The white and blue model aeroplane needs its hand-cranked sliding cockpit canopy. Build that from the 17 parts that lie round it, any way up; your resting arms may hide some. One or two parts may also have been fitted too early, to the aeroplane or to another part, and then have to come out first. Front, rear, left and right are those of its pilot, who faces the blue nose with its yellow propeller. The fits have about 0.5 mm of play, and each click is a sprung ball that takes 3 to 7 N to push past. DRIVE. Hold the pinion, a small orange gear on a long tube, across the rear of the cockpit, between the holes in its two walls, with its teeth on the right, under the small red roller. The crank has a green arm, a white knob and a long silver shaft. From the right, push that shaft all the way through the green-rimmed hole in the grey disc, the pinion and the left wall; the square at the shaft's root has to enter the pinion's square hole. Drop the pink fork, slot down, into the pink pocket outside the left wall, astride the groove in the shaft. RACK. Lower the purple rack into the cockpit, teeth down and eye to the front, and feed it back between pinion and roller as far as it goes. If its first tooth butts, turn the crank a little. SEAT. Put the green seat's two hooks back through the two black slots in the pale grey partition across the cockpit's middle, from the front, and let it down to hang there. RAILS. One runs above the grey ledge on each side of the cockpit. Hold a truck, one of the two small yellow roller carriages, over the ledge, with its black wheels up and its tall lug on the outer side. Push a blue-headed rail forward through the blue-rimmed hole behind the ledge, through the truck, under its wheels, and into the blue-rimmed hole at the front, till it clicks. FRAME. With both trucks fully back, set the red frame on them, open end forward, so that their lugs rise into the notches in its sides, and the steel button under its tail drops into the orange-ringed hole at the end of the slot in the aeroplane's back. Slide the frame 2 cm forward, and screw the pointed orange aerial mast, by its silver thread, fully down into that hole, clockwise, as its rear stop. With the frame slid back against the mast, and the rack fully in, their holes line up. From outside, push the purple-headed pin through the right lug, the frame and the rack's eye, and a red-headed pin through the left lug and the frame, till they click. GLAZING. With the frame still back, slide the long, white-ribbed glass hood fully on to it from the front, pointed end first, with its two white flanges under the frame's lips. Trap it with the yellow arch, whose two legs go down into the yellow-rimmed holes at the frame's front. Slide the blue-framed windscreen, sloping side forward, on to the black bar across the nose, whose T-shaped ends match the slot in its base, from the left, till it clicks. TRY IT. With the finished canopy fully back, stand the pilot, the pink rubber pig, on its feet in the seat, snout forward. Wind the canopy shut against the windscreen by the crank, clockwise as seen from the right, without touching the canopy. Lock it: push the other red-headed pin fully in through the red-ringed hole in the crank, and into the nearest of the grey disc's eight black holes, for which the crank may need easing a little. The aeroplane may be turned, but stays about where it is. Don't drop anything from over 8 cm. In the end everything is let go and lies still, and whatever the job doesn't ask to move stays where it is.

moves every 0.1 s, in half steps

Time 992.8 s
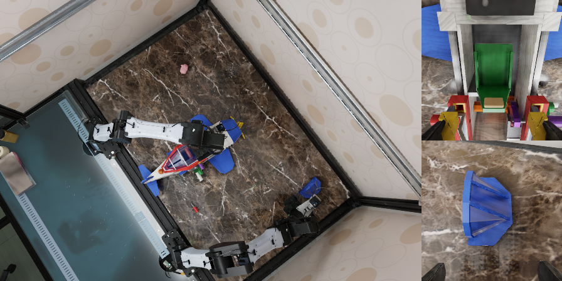C581 R604821234551571549570500428080 L494800291500600500552500414082

L497480493500498493490
L498486496501498496490
L497492498
L496498499501498498490
L496500499500498500490
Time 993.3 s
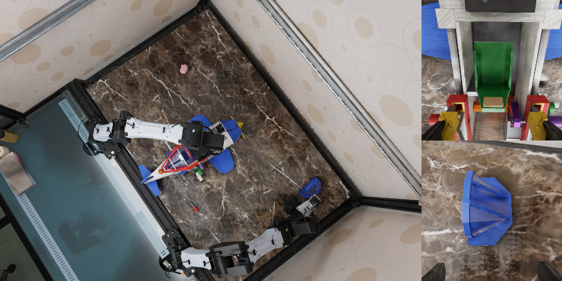C581 R604821234551571549570500428080 L494800291500600500552500415082

L500500500500500500490
hold
hold
hold
L501496498
L500492497500498497490
L502492494
L500500500500500500490
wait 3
L501496498
L500494497500500497490
L502492494
L503492492
L503492492
L503492492
L502494494
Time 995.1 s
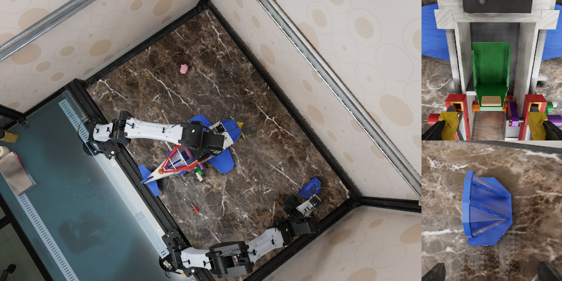C581 R604821234551571549570500428080 L494800290500600500552500414083

L502496494
L501496496
L501496496
L500496497
L500496497
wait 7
L497496500
L494496501
L494500501
L494504501
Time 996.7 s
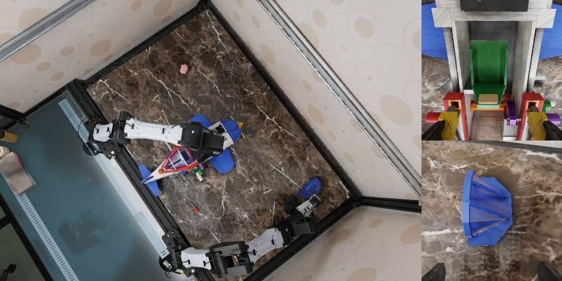C581 R604821234551571549570500428080 L494799290501600500552499415083

L494510501498498499490
L496512499
L496508499
L494504501
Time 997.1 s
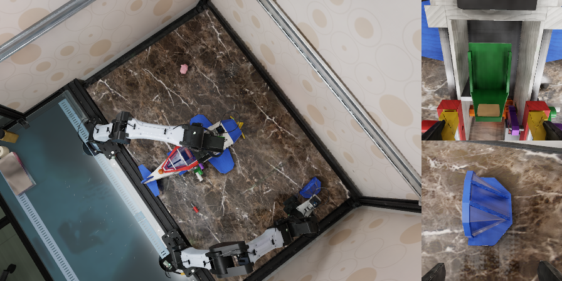C581 R604821234551571549570500428080 L494803290500600500553500415082

L496502499
L493500500
L496502499
L496504499
